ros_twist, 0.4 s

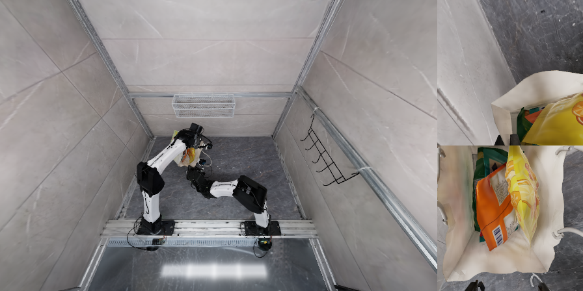R 319 118 159, 86 43 -29, 19 -78 -60, 41. L 496 94 231, 68 -1 -74, -68 38 -63, 3. Camera -118 -56 906, 64 0 -77, 0 -100 0

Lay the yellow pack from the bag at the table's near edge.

right_twist: {linear: {x: 0.096, y: 0.034, z: -0.028}, angular: {x: -0.03, y: -0.03, z: -0.05}}
right_gripper: {position: 0.040}
left_twist: {linear: {x: 0.000, y: 0.000, z: 0.000}, angular: {x: 0.00, y: 0.00, z: 0.00}}
left_gripper: {position: 0.000}
